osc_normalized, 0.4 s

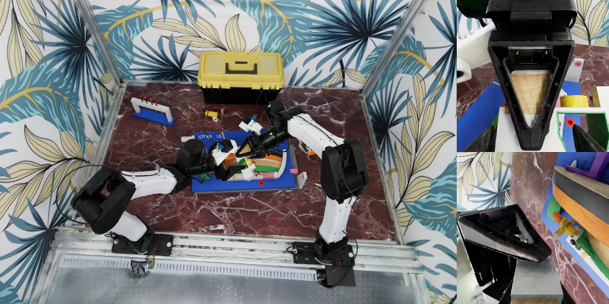R 278 -13 159, -33 81 -48, 22 -42 -88, 30. L 271 -3 155, 40 -87 -28, -92 -40 -5, 73. Camera -179 10 979, 50 2 -87, 5 -100 1

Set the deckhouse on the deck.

[0.000, 0.000, 0.000, 0.000, 0.000, 0.000, 0.99, 0.000, -0.001, -0.003, 0.007, -0.003, 0.002, 0.29]
